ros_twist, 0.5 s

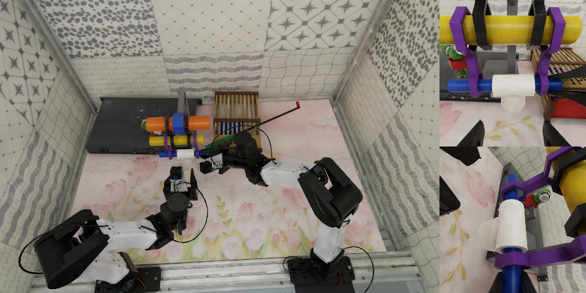R 370 51 147, 43 84 -32, 60 0 80, 19. L 295 119 154, 99 -5 -14, -5 -100 2, 56. Camera -138 5 928, 57 -1 -82, -5 -100 -2

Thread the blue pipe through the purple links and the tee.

right_twist: {linear: {x: -0.003, y: 0.000, z: -0.005}, angular: {x: -0.02, y: 0.01, z: 0.00}}
right_gripper: {position: 0.000}
left_twist: {linear: {x: -0.001, y: 0.000, z: 0.001}, angular: {x: 0.00, y: 0.00, z: -0.01}}
left_gripper: {position: 0.056}
